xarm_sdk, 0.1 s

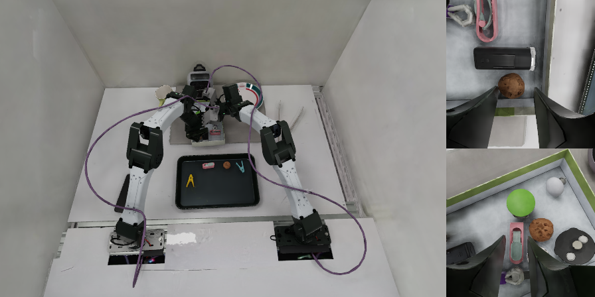R 547 43 46, 30 80 -52, 93 -36 -2, 27. L 444 88 46, -3 -47 -88, -100 -3 5, 41. Camera -160 4 969, 50 -2 -87, -3 -100 1
right.set_servo_cartesian([547.5, 43.4, 46.3, -178.1, -58.9, 67.1])
right.set_gripper_position(261)
left.set_servo_cartesian([444.5, 88.1, 45.5, 177.1, -27.8, -86.9])
left.set_gripper_position(405)

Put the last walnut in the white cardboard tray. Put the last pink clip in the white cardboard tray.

right.set_servo_cartesian([540.0, 42.9, 93.3, -178.6, -59.2, 67.4])
right.set_gripper_position(253)
left.set_servo_cartesian([442.8, 85.6, 98.5, 178.7, -30.6, -87.2])
left.set_gripper_position(396)
